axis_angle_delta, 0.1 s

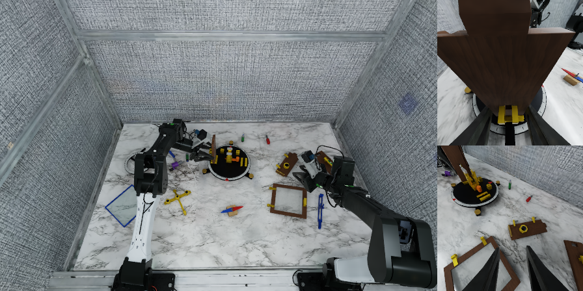R 371 -260 119, 70 47 -54, 61 -79 10, 40. L 491 84 84, -10 -94 -33, -99 11 -1, 52. Camera -119 60 885, 63 0 -78, -1 -100 0

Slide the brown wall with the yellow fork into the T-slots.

right position: -2.8 -5.1 -3.6; rotation: -0.68 0.52 0.51 22.4; gripper: 4.1
left position: 1.1 0.2 -1.7; rotation: 0.58 -0.80 0.11 4.4; gripper: 3.8
